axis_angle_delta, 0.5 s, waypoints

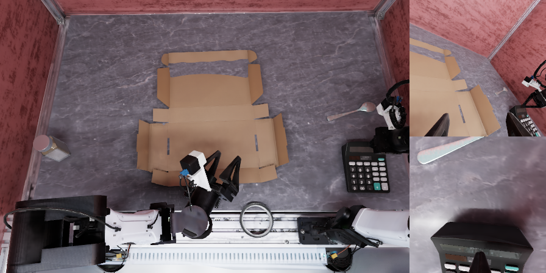R 231 -427 63, 17 11 -98, 0 -99 -11, 0. L 168 -5 158, 87 -49 -6, -37 -73 58, 60. Camera 19 38 786, 31 1 -95, 0 -100 -2

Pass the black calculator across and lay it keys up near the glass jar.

right position: 0.4 0.1 -0.6; rotation: -0.25 0.72 -0.65 0.2
left position: 0.0 0.0 0.0; rotation: -0.86 -0.07 0.51 0.1; gripper: 6.0
